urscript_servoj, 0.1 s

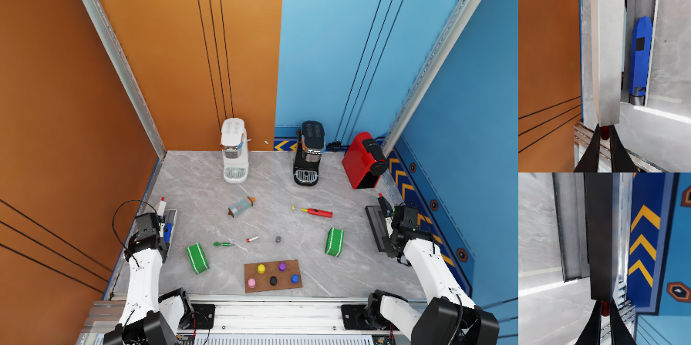R joints -16 61 36 -41 23 -25, 201 -436 88, 23 -48 -84, 0 -87 50, 11. L joints 23 54 33 -42 -21 29, 176 448 86, 23 48 -84, 4 -87 -49, 12. Camera -123 59 877, 64 1 -76, 1 -100 0
servoj([-0.2848, 1.0676, 0.6329, -0.7215, 0.4039, -0.4277]) # right
rq_move(225) # right
servoj([0.3978, 0.9456, 0.5696, -0.7372, -0.3641, 0.5022]) # left
rq_move(224) # left

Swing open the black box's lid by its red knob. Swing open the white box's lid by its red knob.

servoj([-0.3236, 1.0477, 0.6460, -0.6941, 0.4510, -0.4858]) # right
rq_move(255) # right
servoj([0.4266, 0.9376, 0.6009, -0.7223, -0.4185, 0.5582]) # left
rq_move(255) # left
